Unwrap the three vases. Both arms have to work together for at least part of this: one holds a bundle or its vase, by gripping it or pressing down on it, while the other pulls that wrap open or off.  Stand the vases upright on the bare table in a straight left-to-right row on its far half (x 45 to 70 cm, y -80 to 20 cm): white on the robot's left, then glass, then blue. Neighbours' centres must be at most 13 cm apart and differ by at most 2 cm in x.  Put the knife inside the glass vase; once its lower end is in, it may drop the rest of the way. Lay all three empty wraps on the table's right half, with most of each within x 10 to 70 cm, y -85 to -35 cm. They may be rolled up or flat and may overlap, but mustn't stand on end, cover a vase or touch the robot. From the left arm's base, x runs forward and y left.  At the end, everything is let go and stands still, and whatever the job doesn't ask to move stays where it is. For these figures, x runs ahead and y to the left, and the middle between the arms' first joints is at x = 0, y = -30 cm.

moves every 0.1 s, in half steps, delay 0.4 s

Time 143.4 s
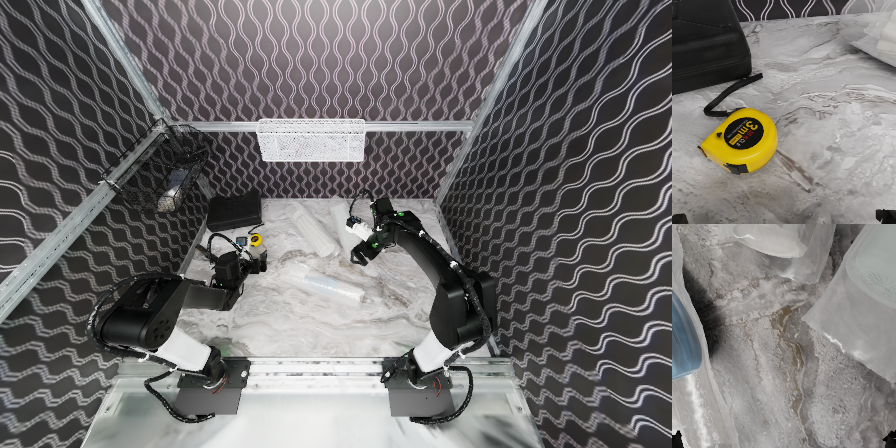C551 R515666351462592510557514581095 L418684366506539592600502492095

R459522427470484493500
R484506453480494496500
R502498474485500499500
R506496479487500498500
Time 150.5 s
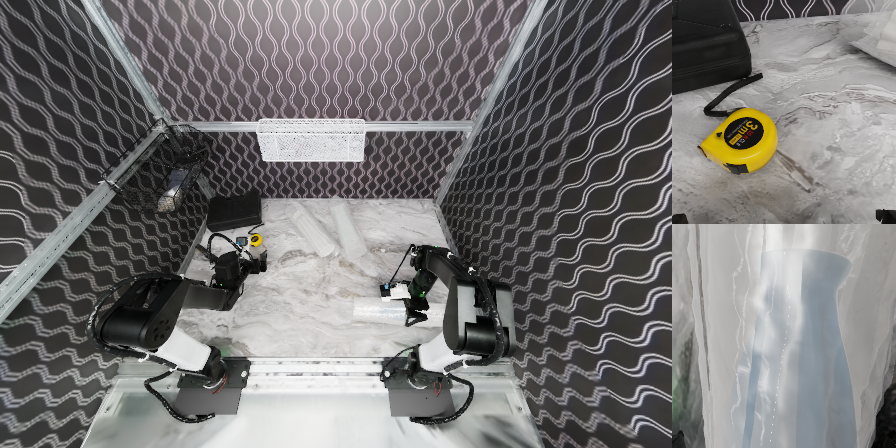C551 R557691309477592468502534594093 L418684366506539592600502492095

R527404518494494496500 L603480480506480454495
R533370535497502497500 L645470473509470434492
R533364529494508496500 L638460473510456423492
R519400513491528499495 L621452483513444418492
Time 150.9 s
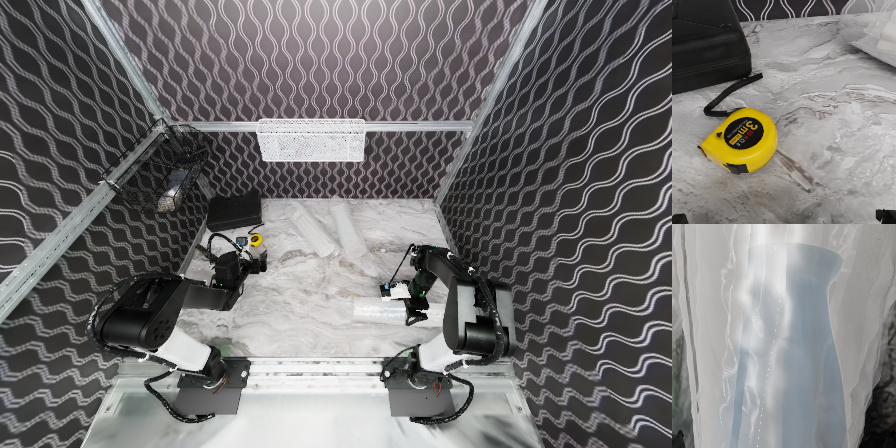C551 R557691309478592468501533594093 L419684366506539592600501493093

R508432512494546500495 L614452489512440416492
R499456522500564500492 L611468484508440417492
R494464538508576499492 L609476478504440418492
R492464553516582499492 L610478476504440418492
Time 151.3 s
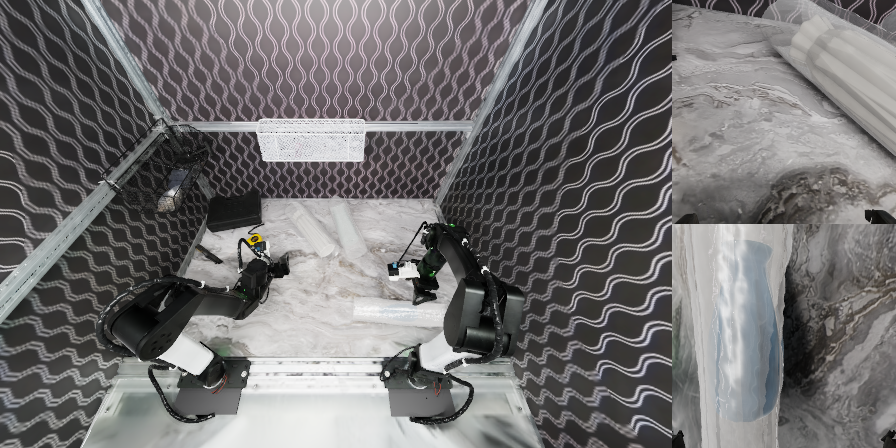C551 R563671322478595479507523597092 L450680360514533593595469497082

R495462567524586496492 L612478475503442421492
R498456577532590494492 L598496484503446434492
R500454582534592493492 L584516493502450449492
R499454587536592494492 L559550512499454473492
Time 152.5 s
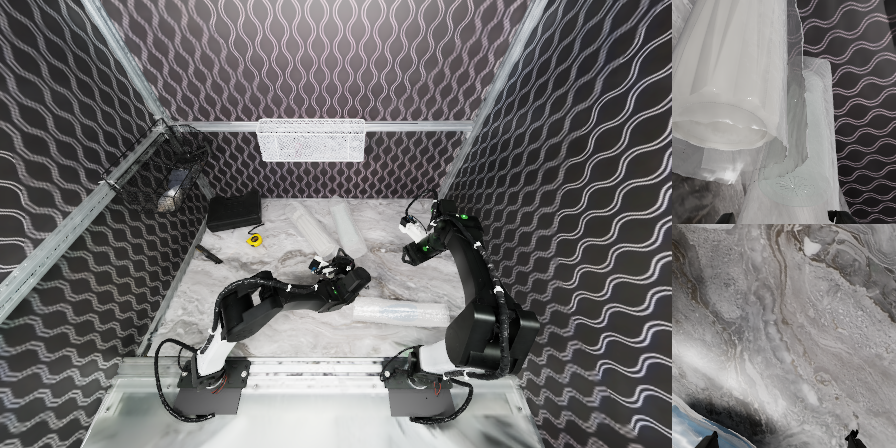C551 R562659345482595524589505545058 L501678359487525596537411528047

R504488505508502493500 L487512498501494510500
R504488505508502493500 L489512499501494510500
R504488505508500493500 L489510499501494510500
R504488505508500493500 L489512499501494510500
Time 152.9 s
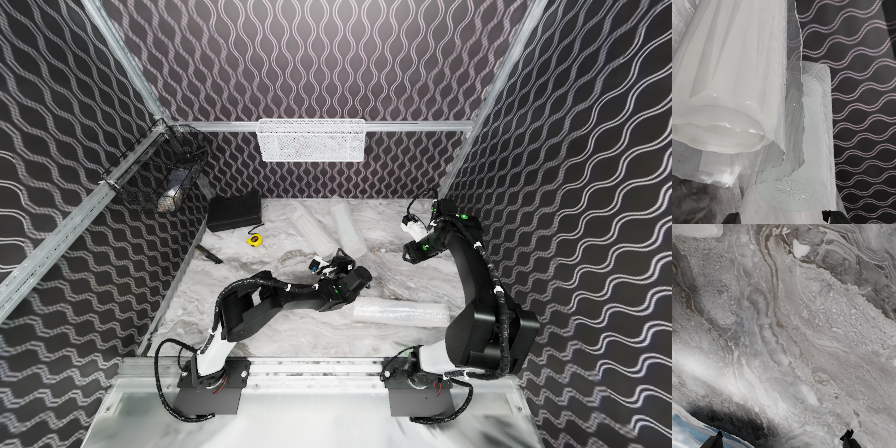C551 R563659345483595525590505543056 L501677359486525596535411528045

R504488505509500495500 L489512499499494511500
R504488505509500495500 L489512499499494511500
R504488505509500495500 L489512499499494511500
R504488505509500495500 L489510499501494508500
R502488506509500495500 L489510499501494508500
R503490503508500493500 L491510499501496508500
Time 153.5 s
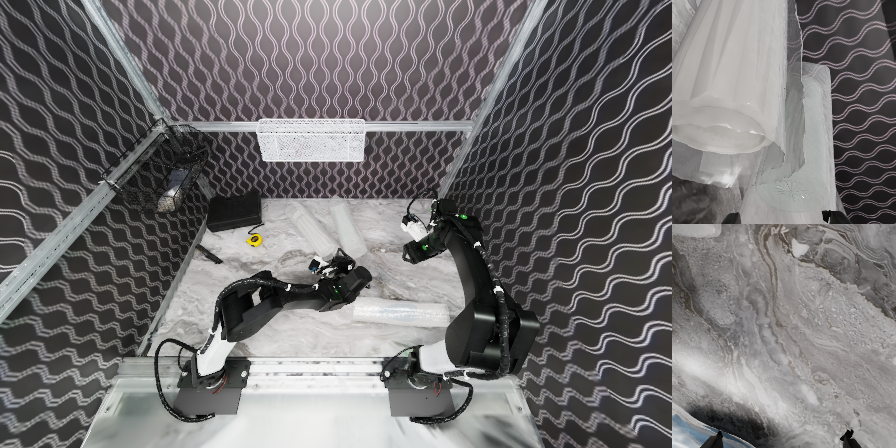C551 R563659345483595525591505542056 L501677359486525596536411528045

R501492502507500496500 L494508500500496506500
L494508500500496506500
L494508500500496506500
L494508500500496506500
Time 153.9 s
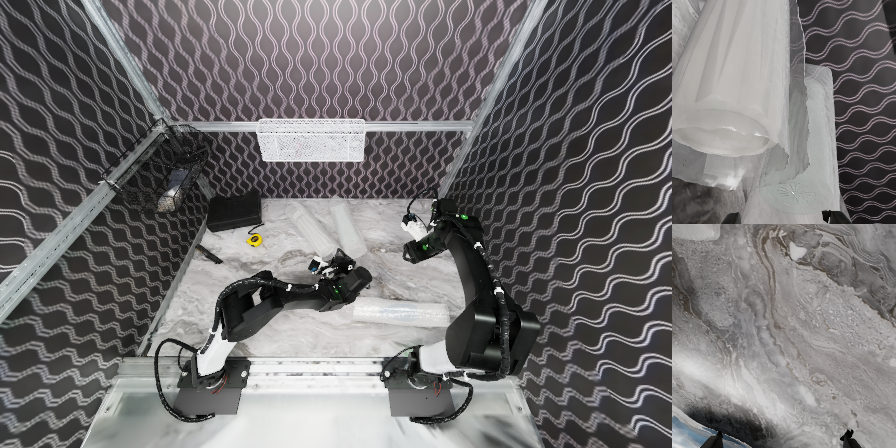C551 R563658346484595527591503542056 L501677359485525596536411529045

L494508500500496506500
L496506499500498506500
L496504499
L496502499
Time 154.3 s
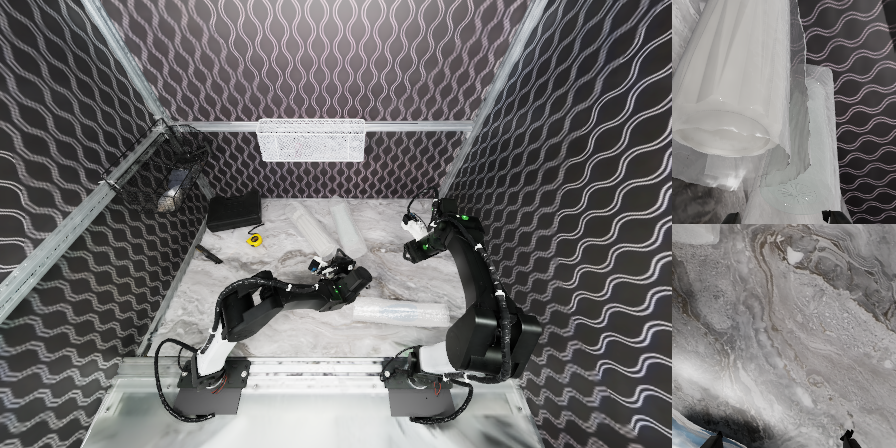C551 R563657346484595528591502542056 L500678359484525596537412529045

L496502499
L496502499
L494504525
L490504552501496504500
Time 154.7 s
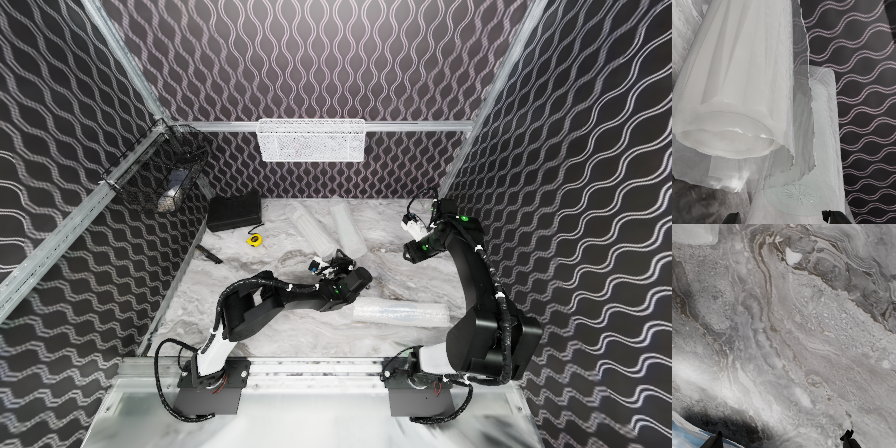C551 R563657346485594529591501542056 L500678359484525596537412529045

L492504566
L491502575
L498500551
L508500529498506501500
L511502515498508501500
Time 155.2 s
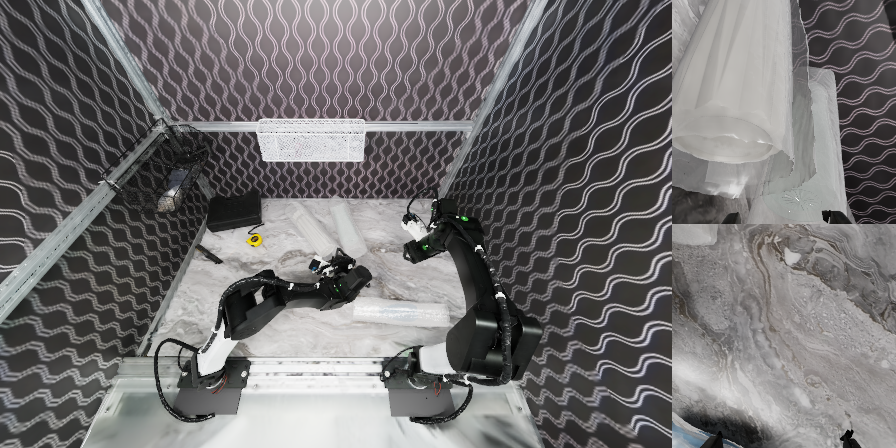C551 R563657346485594529591501542056 L499679364481524595538412529045

L511502513498508501500
L509504514498506501500
L509504514498506501500
L508506512498506501460
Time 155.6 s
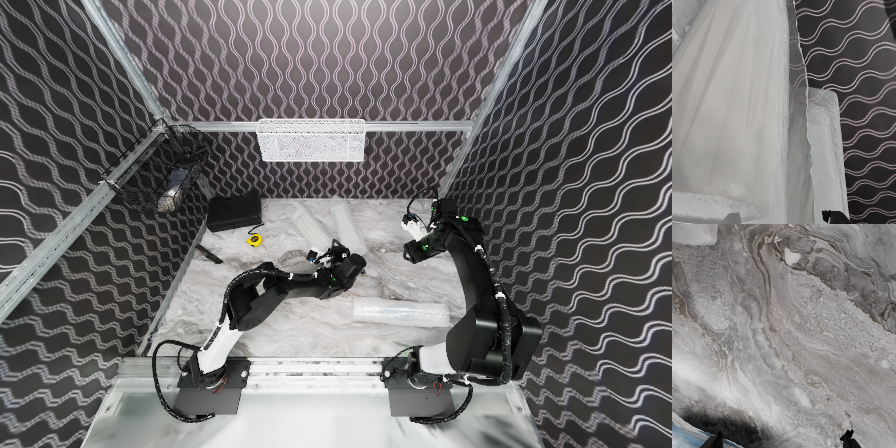C551 R563657346485594529591501542056 L496678371479523595537412530045

L506504511498506501460
L507504508497506499478
L506504506
L506504506
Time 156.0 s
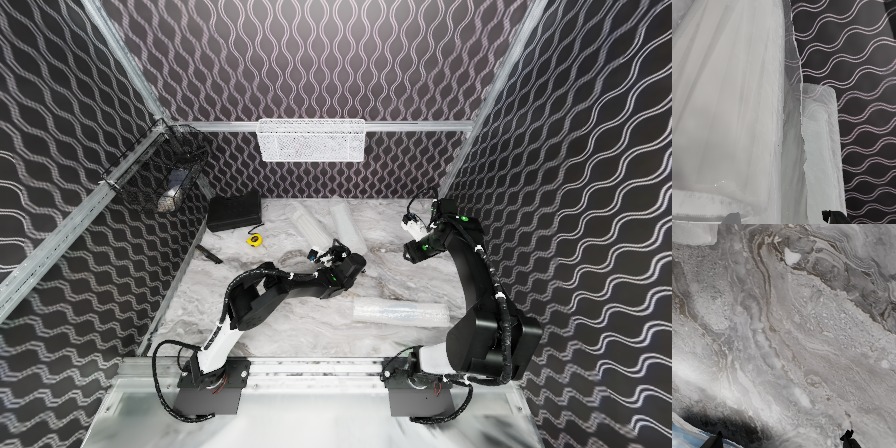C551 R563657346485594529591501542056 L497678371480523595538412529023

L506504506
L475502496499530496497
L444502483497556497497
L417492471499578496498
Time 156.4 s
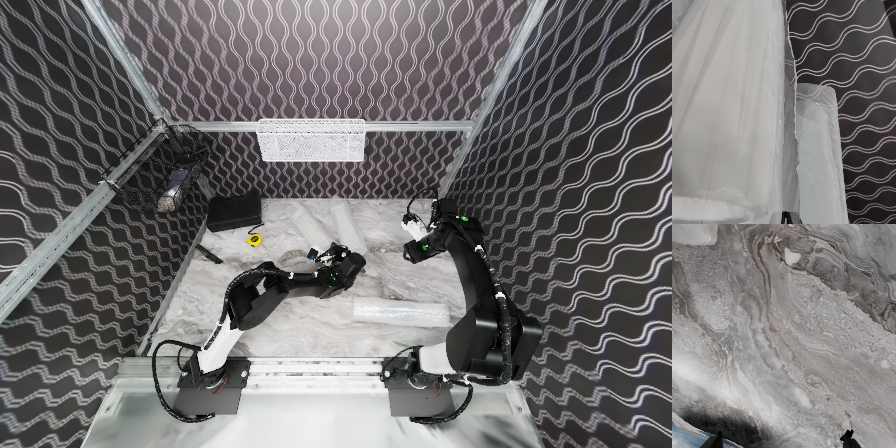C551 R563657346485594529591501542056 L497678372480523595539413529004

L418480475500588494497
L429478475501594491497
L446476465503604491497
L485476461503590491497
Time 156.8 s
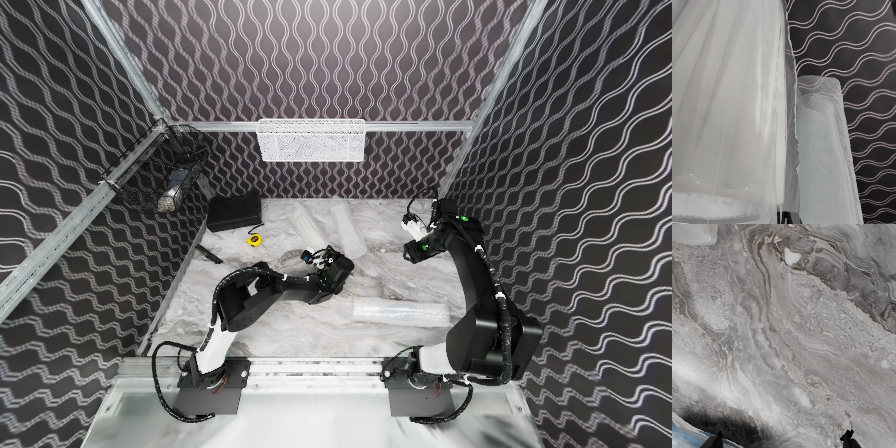C551 R563657346485594529591501542056 L487680367496526597546414524004

L520478458503574491497
L546480460501556491497
L548482461501544491497
L539484464499532492497
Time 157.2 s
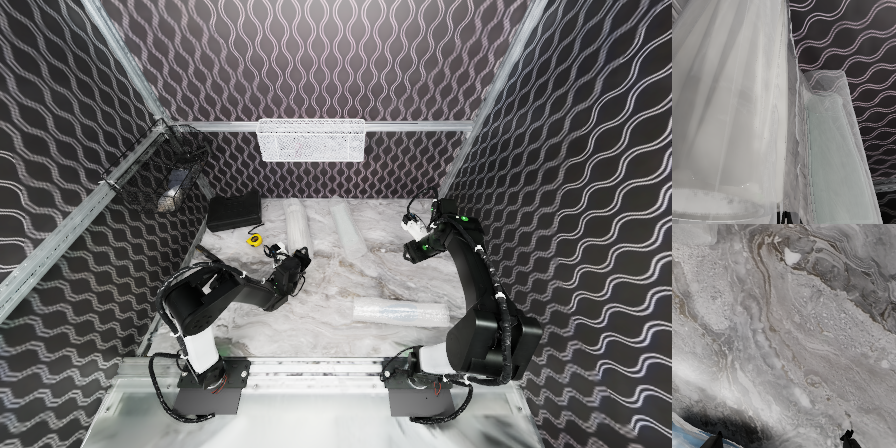C551 R563657346485594529591501542056 L465680367527527593550414511004

L530484469500526494497
L528484472500522494531
L527484474500522494531
L523480480502516493522
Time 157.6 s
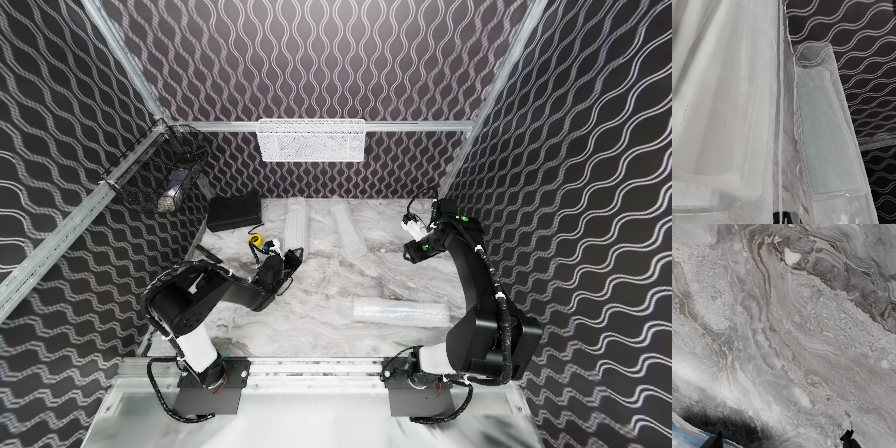C551 R563657346485594529591501542056 L467680365540527588550414503004

L516476484504512492500
L511476488504508492500
L509476489504508494500
R466500501 L498476456504506494500
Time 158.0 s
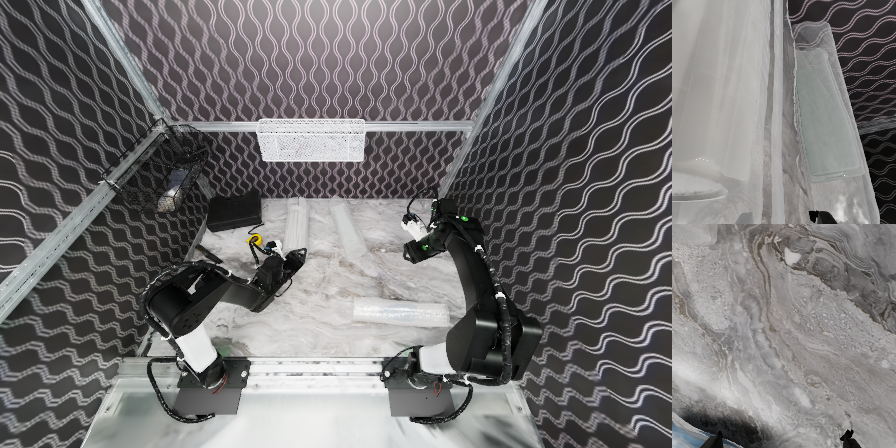C551 R563657346485594529591501542056 L469681363545528585550414502033

R433500501 L487476424504506494500
R408500501 L483478417509502508500
R406496504502506499500 L485472437515498520500
R411494506503510497500 L486478471523492543505
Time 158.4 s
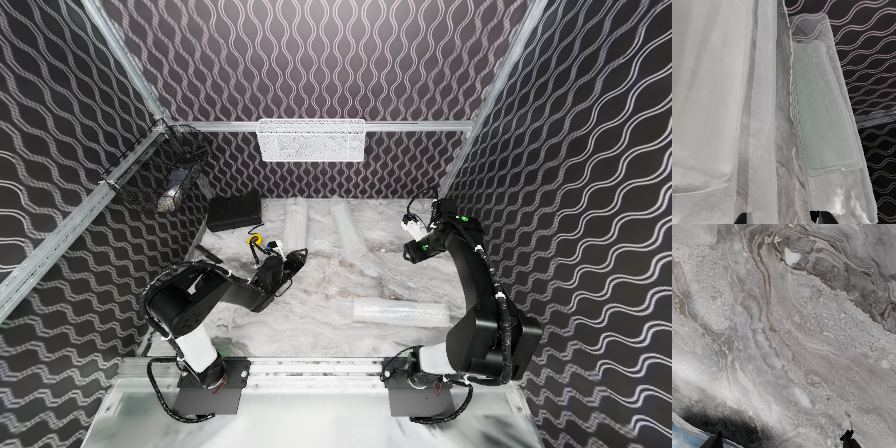C551 R563657346485594529591501542056 L469681362547529584550413502034

R414496508503514497500 L478494486526488565505
R420494512504514499500 L472510492525486580505
R425494516504514499500 L470514497525484589500
R455494523504514499500 L472506503526484590500
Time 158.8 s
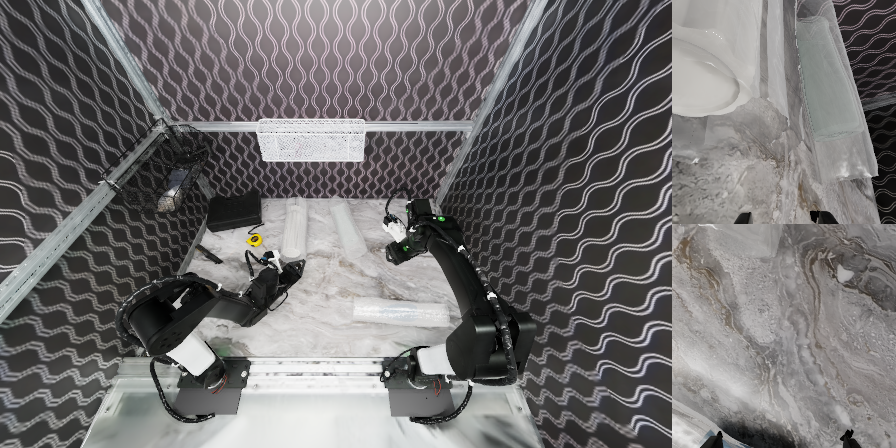C551 R544658345483595526588502547056 L468680350546531583557418499036

R481496525506512498500 L472506503526482590500
R502494525506512498500 L467514503525482593506
R504494524506508498500 L464518499523480595506
R505494522506506498500 L466508501519484576500
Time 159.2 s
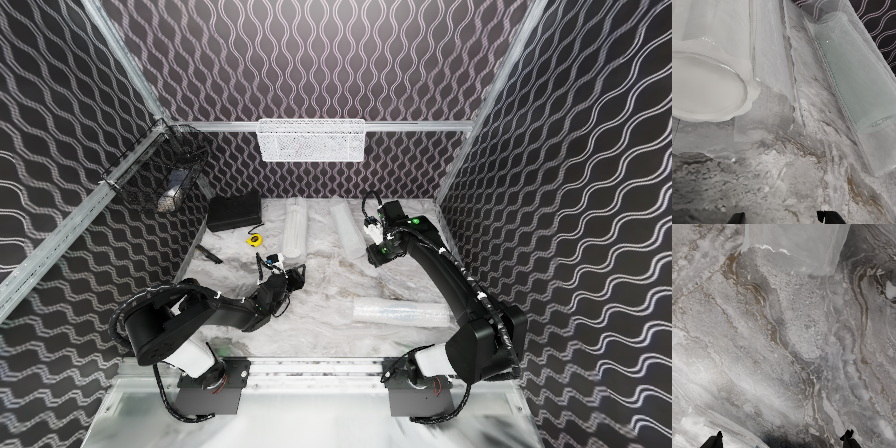C551 R532658343484595526588502547056 L466684348532537587581442495040

R503494522506506498500 L473496503516486554500
R503494522506504500500 L480486504512490530500
R503494522506504500500 L489486504509494516500
R503494520506504500500 L496486501507496508500
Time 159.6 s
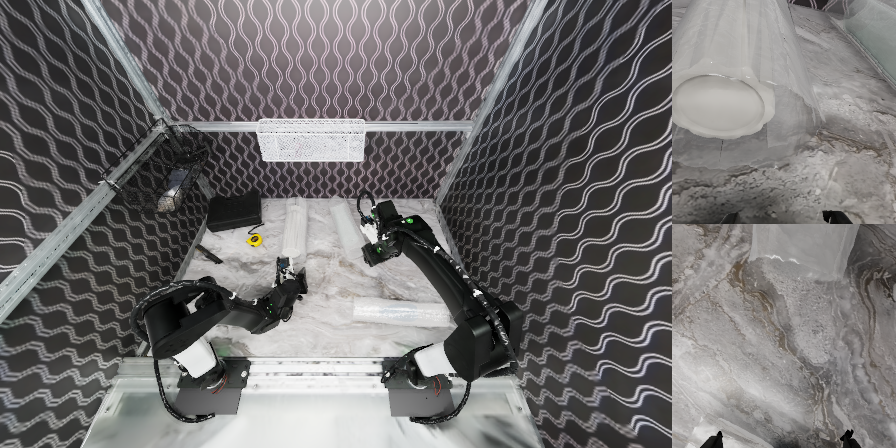C551 R530658343485595526590502544056 L464688348511537592598482496045

R503494520 L501488502505498503500
R504496520 L503488501
R504496520 L503488501
R504496518 L503488501
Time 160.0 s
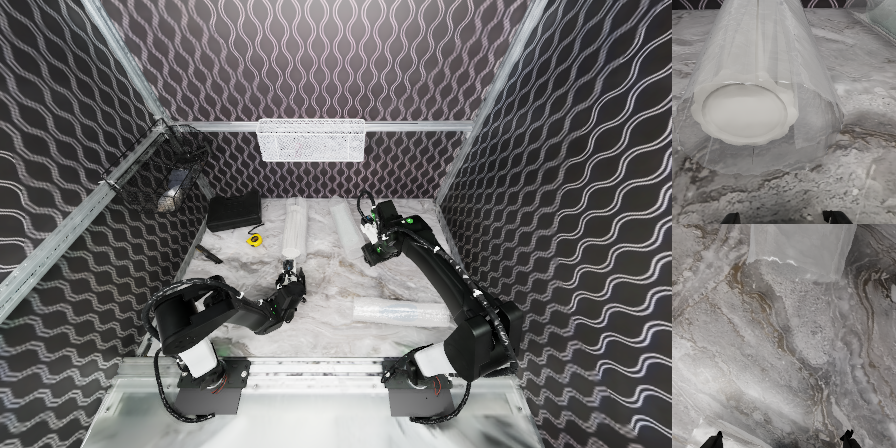C551 R530658344485595527590502544056 L461688348501534594600500499045

R504496518 L503488501
R504496518 L503488501
R504496518 L503488501
R504496518 L503488501
R504496518 L503490501
R503496516 L504490501
R502496512 L504490501
R501498510 L504492501
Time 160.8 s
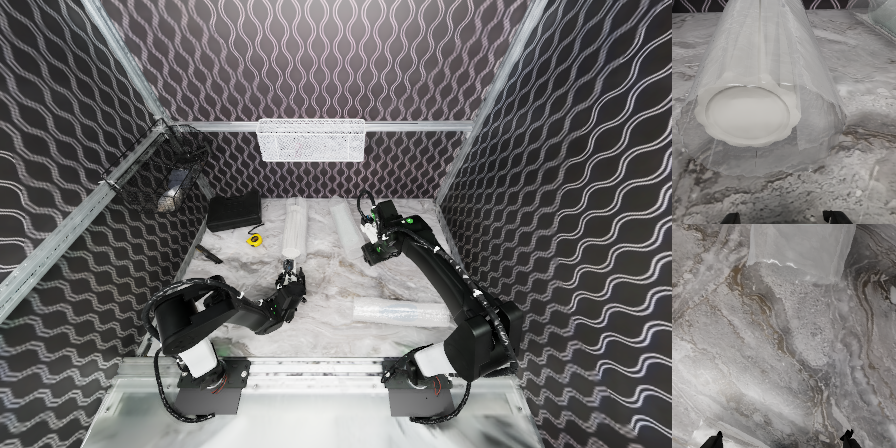C551 R530658344485595527590502543056 L460688348500533594600501500045

R500498506 L503492501
R501498504 L503492501
L503492501
L503492501
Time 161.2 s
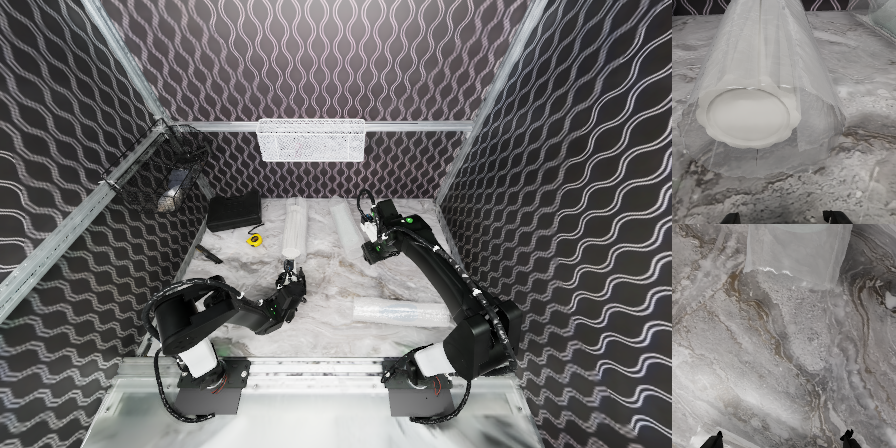C551 R530657345485595529590501543056 L461688348500533594600502500045

L503492501
L503492501
L503492501
L503494501
L503494501
L503496501
hold
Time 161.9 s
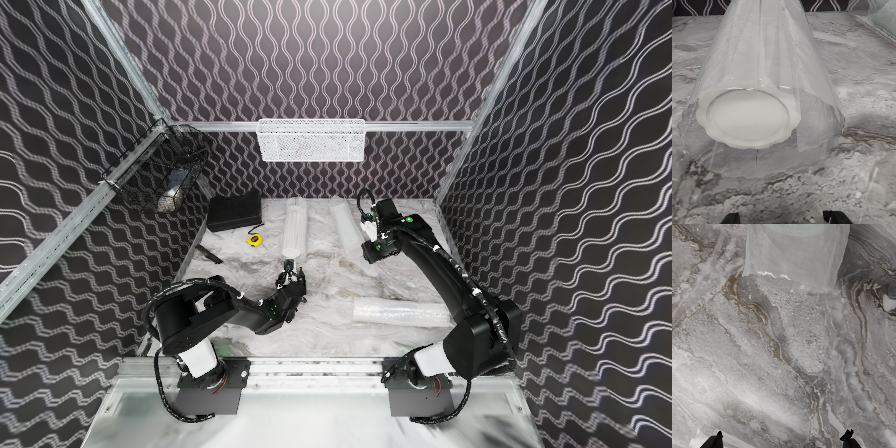C551 R530657346485594530591501543056 L461687348500533595600501500045

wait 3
L485504520
L472510541500498500500
L460518558500498500500
L458528563498498501500
L480526547
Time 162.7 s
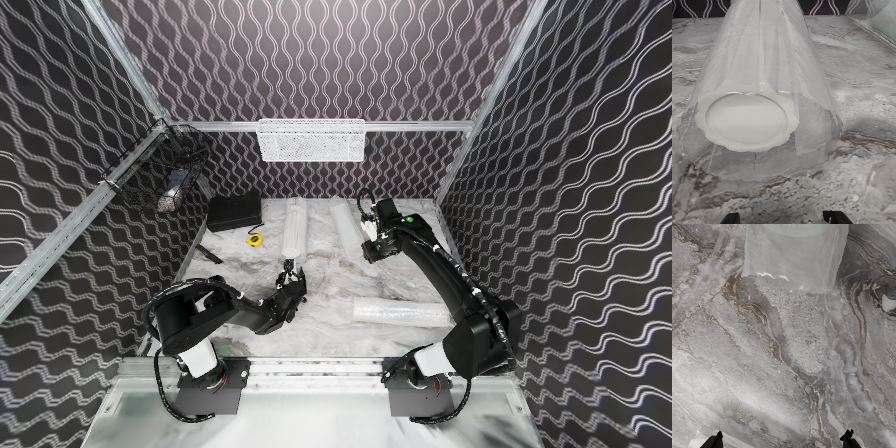C551 R530657346485594530591501542056 L461687348500532595600501500045

L496516533497508499500
L509510520497510499500
L509510514497508499500
L504514511496506501500
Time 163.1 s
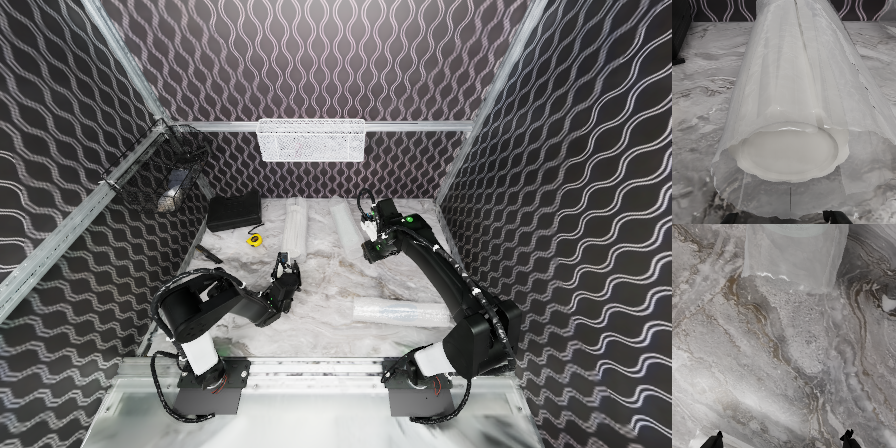C551 R530657346485594530591501542056 L452689358494531595600501506045

L501518510496506501500
L501518510494506502500
L501518510496506501500
L503516508496504499540
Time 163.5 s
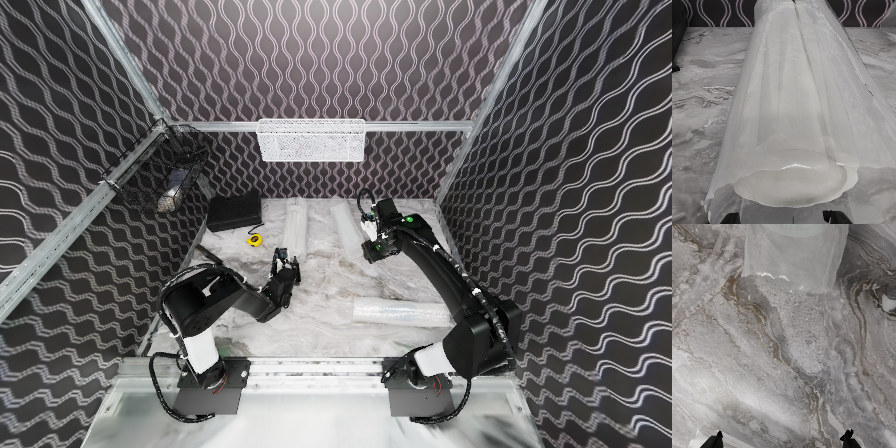C551 R530657346485594530591501542056 L454688360496530595600500504045

L501518504494504502540
L503518501494504500531
L501518502494504502510
L500518500494504502506
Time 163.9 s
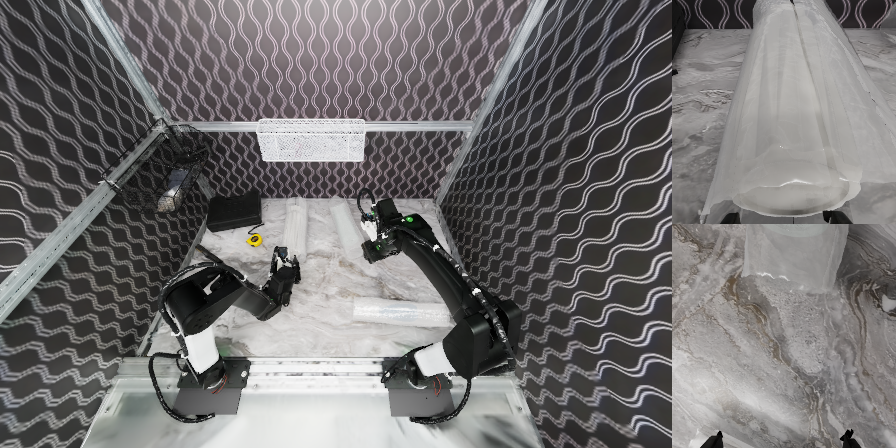C551 R530657346485594530591501542056 L453688362496530595600500504055

L498518501494504502500
L498518501494504502500
L498518501494504502500
L499518515494504502500
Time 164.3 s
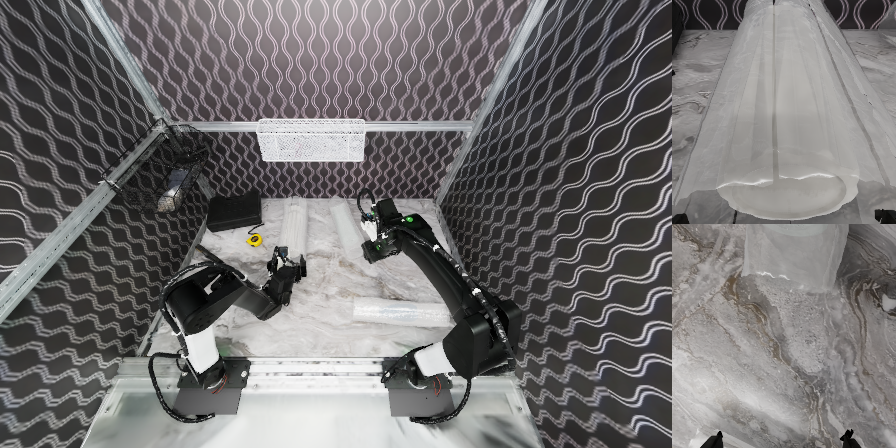C551 R530657346485594529591501542056 L454688362497530595600500503094

L499518528494504502500
L498516539
L501516540
L502516531494504502500
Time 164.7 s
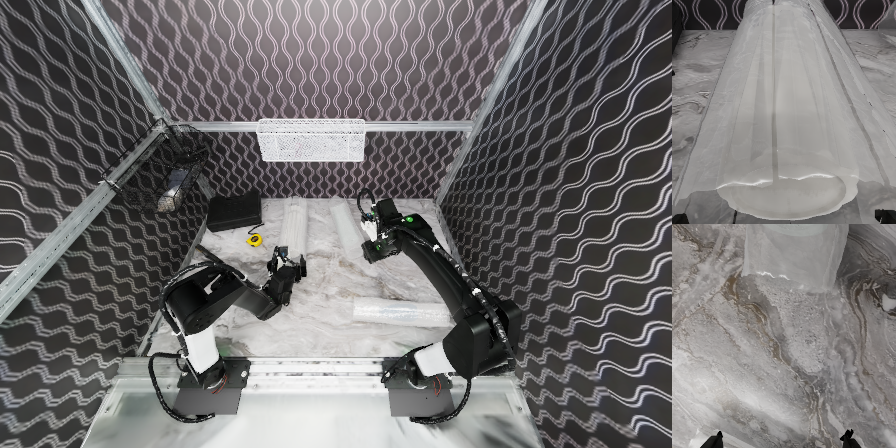C551 R530657346485594529591501542056 L454688362497530595600500503094

L503516527
L502514518
L501514516
L501512515
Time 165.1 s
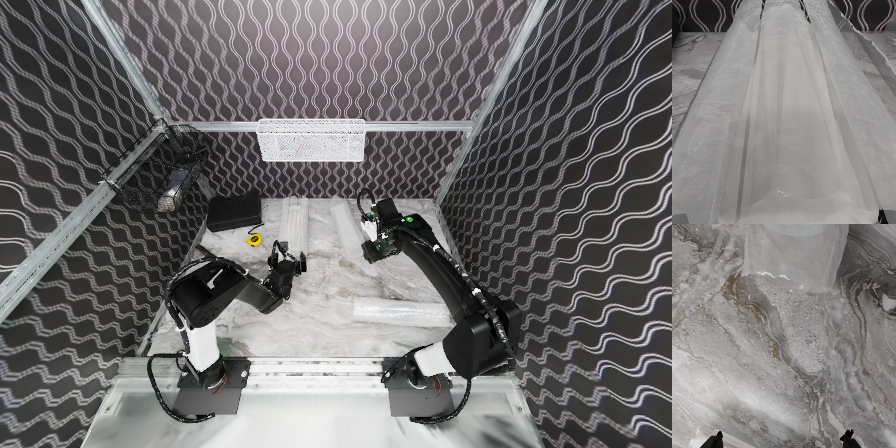C551 R530657346485594529591501542056 L453688368497530595600500503094

L501512515
L500512513496502501460
L501512508496502501460
L501514504496502501460
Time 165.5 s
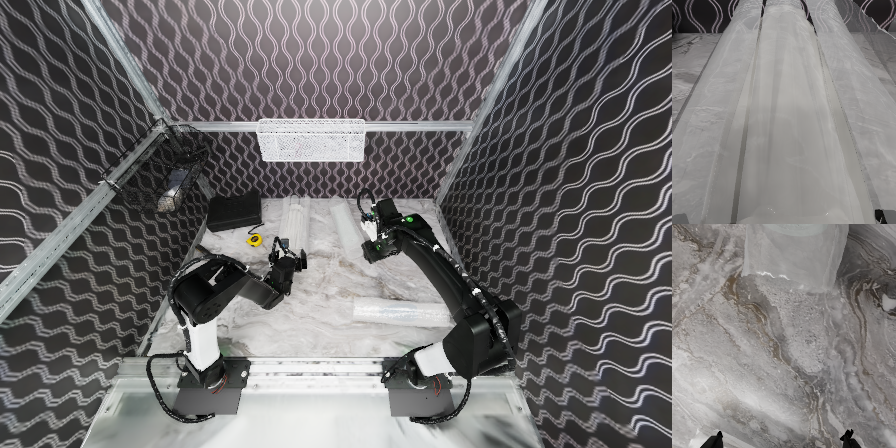C551 R530657346485594529591501542056 L453689371497531595600500503094

L503514501496502501460
L501514502496502501460
L501514502496502501460
R449504517504514501500 L506514473
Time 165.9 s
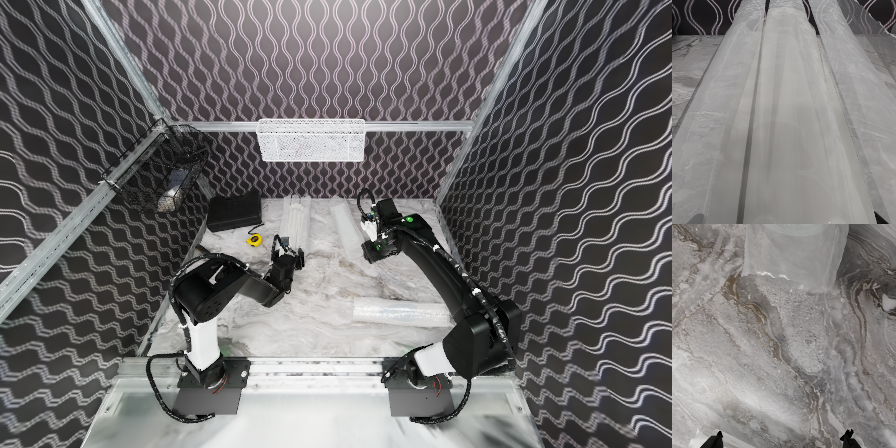C551 R530657346485594529591501542056 L453688372497530595600500503074

R398506534509528501500 L510514442
R354508549514538504500 L506514416
R343508559517548507500 L508514398
R355504565521558506500 L508514396
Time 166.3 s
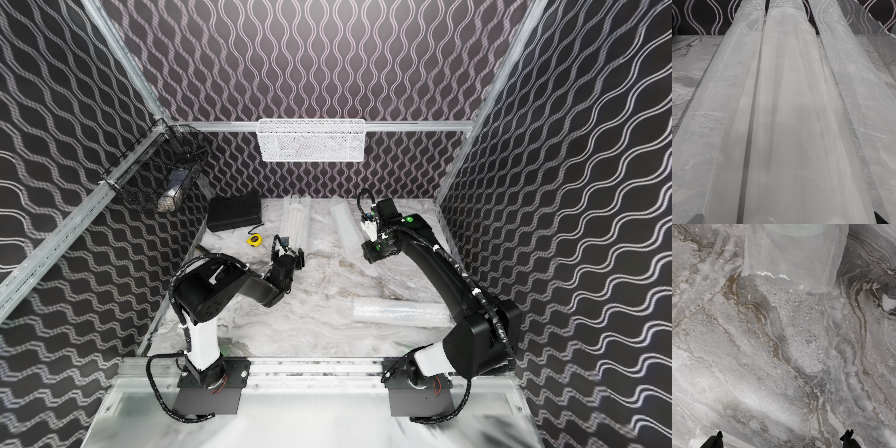C551 R530657346487595530591500541056 L453688372497530595600500503075

R360500568523562507500 L504512399
R374508559519554506500 L501512401
R389516546514544504500 L497512402
R426522531508532499500 L489512430496494499490
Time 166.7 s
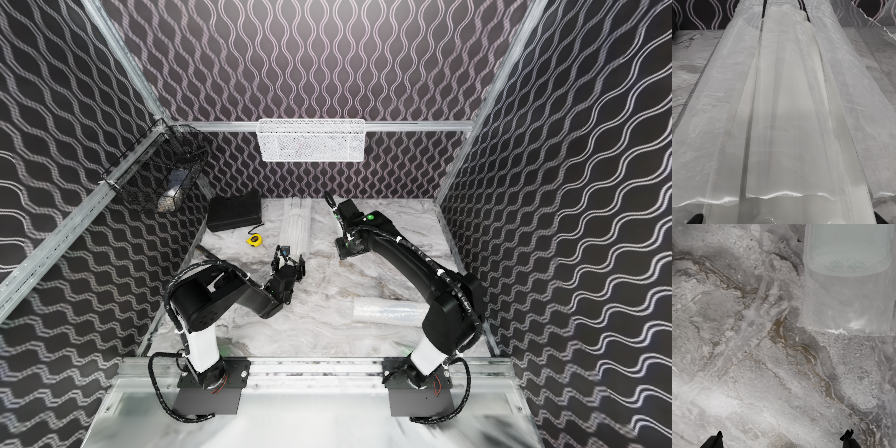C551 R504660353491593535596499528056 L456688359498530595600501501075

R451524518505522496500 L484510459496494499490
R483516506503514495500 L479510482496492501490
R498508501503510495500 L479510488497494503490
R504502499503506495500 L478510491497494503490
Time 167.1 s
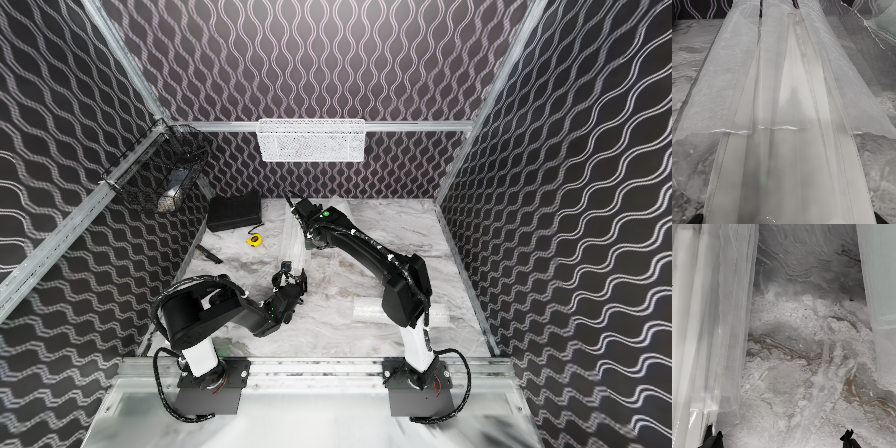C551 R481662363495590544600502509056 L459688345501530595600501499075

L478510491497494503490
L478510491497494503490
R499504498 L478510491497494503490
R497504499 L478510491497494503490
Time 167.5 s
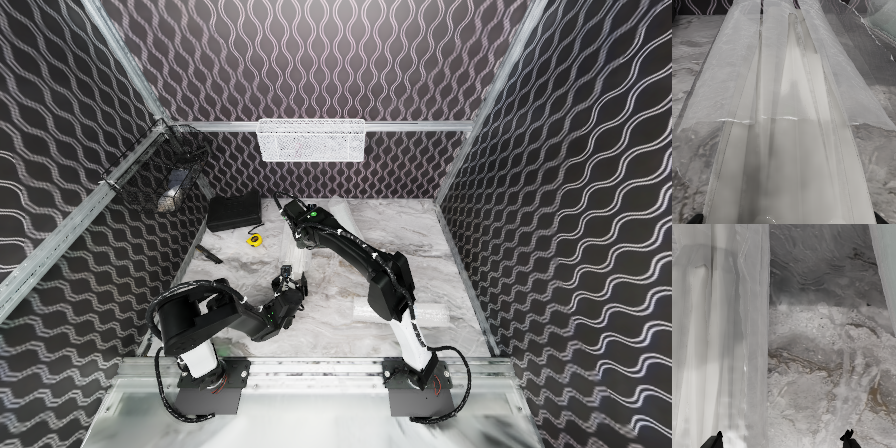C551 R479664363498590544600501503056 L459688344500530595600499500075

R497504499 L478510491497494503490
R497504499 L480510492497494505490
R497506497 L483510493497496505490
R497506497 L485510494497496505490
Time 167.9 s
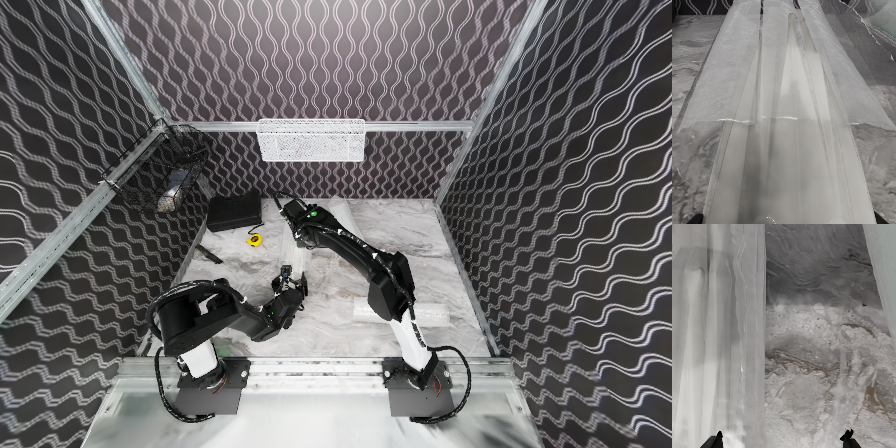C551 R480663363499589545600500503056 L459688344500530595600499500075

R497506499 L488510496497496505490
R499504498 L490510495498498507490
R500504500 L491510497496498508490
R500504500 L489510497496498508490
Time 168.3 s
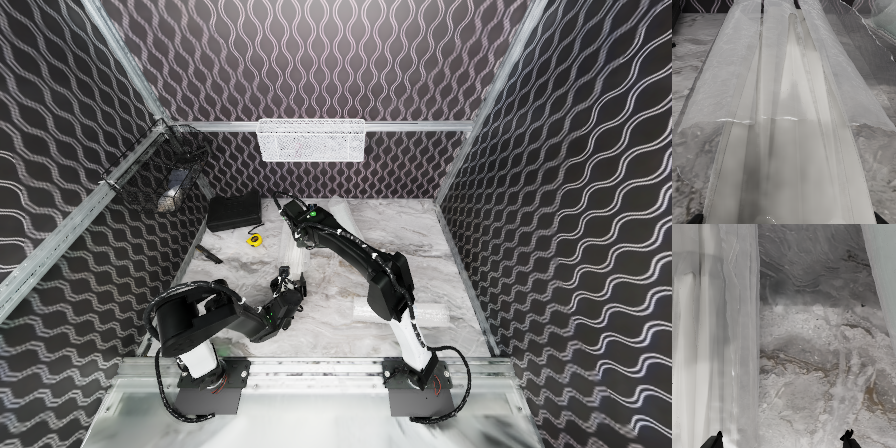C551 R479663363499589545600500503056 L458688343500530595600498501075

R500504500 L491510497496498508490
R499504498 L491510497498498507490
R500504500 L492510496498498507490
R499504498 L491510497498498507490
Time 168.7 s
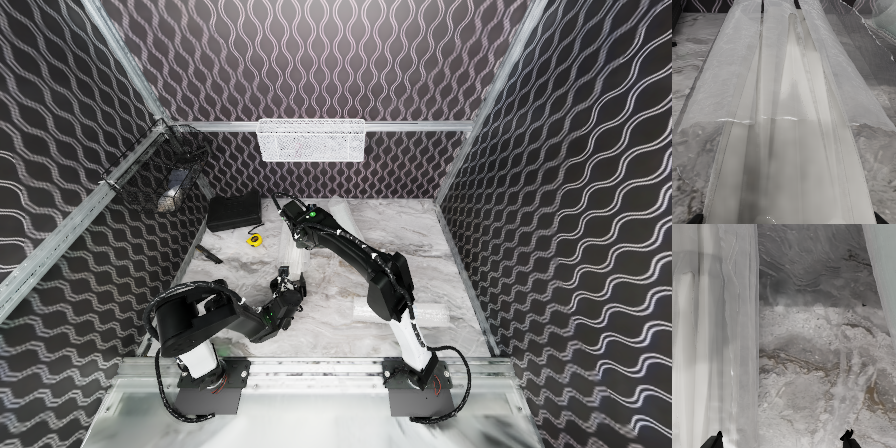C551 R479664363499589545600500503056 L458688343500530595600498501075

R499504498 L491510497498498507490
R499504498 L491510497498498507490
R499504498 L491510497498498507490
R499504498 L491510497498498507490
R499504498 L491510497498498507490
R499504498 L491510499497498505490
R500504500 L495510497
R500504500 L497510499
R500504500 L499510498
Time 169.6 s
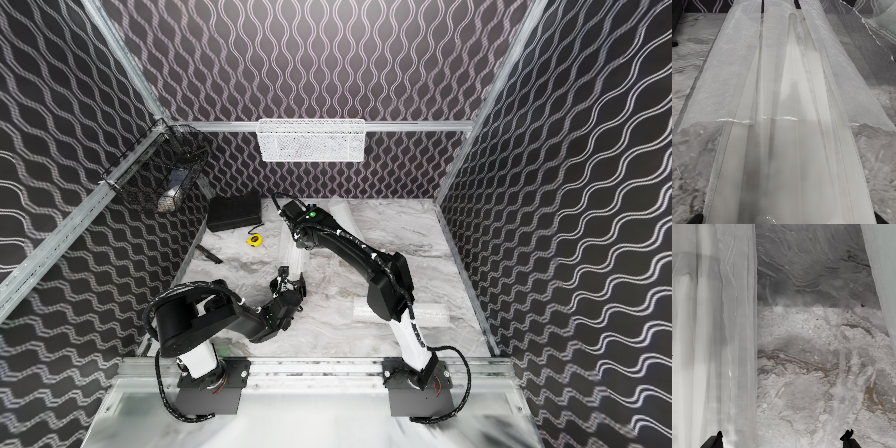C551 R479663363500589546600499503056 L458688343499530595600498502075

L497510499
L497510499
L497510499
R484508503506500500491 L499510498
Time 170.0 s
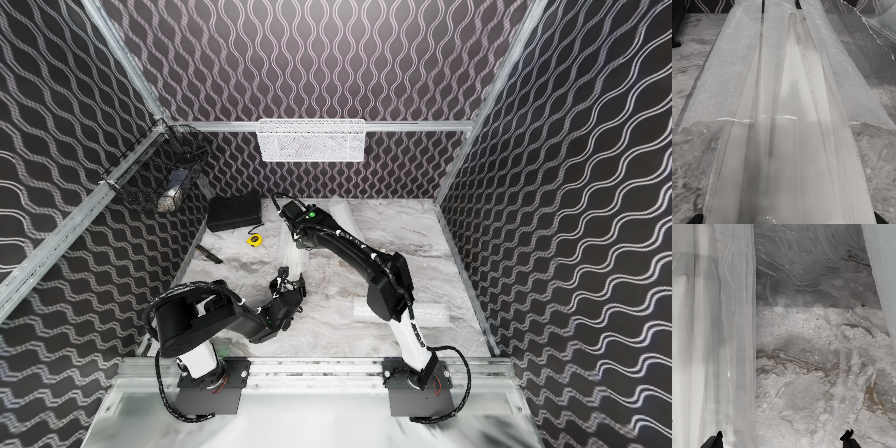C551 R479664363500589546600499503056 L457688343498530595600499502075

R468514506513500502491 L499510498
R456522508520498502485 L499508498
R453528510522498501490 L499510498
R468544513517500501494 L499510498
R480556515513502502500 L499508498
R499564515508504504500 L497508499
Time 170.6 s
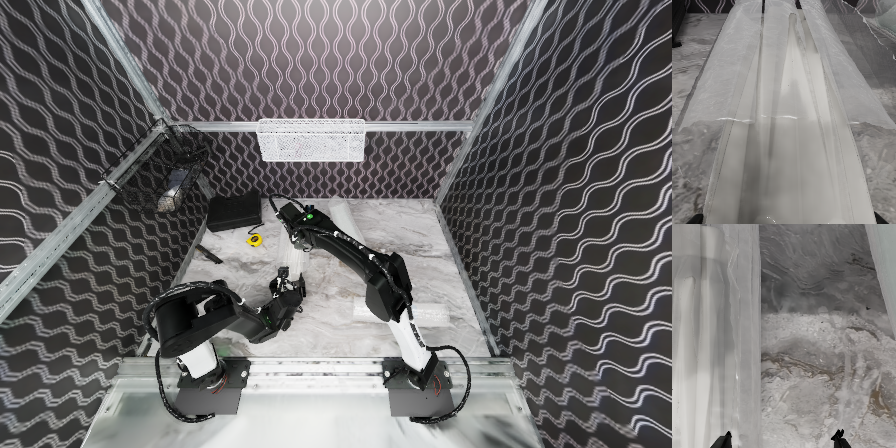C551 R477665363500588548600499503046 L457689343498530595600499502075

R507564515506504504500 L497508499
R511554515506502506500 L499508498
R514540516506502506500 L499508498
R510518518507502508500 L499510498
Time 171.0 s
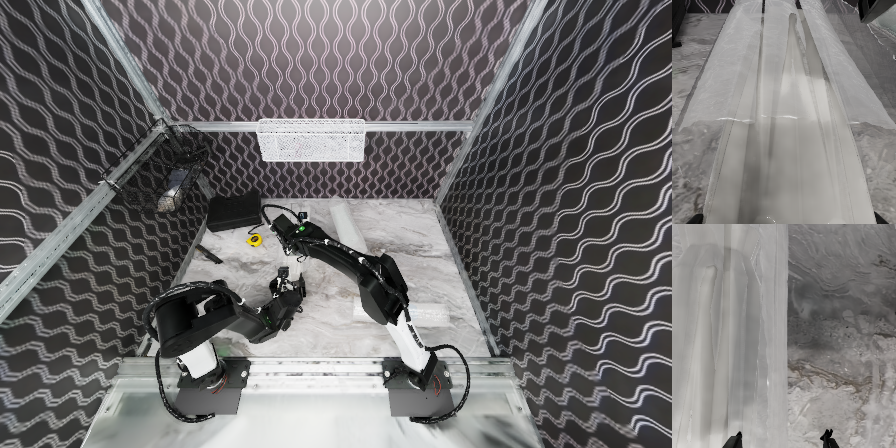C551 R472672363500585553600497505038 L457689343498530595600499502075

R506500519509502508500 L499508498
R504490518507500508500 L499508498
R504490513506500506500 L499508498
R506488511506500506462 L499508498
